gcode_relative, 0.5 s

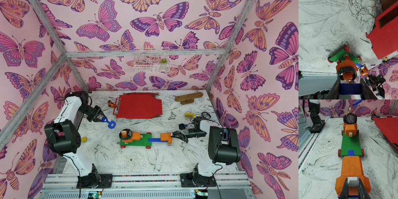R 237 -174 120, 5 94 -33, 100 -5 0, 15. L 331 279 174, -1 -54 -84, 77 -54 34, 32. Camera -107 -27 906, 63 0 -77, -1 -100 -1

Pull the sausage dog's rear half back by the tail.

T1 G91 G1 X0.0 Y0.5 Z0.1 A0.0 B0.0 C0.0 S14.3
T2 G91 G1 X-4.2 Y28.6 Z-95.0 A2.8 B9.7 C12.5 S21.1
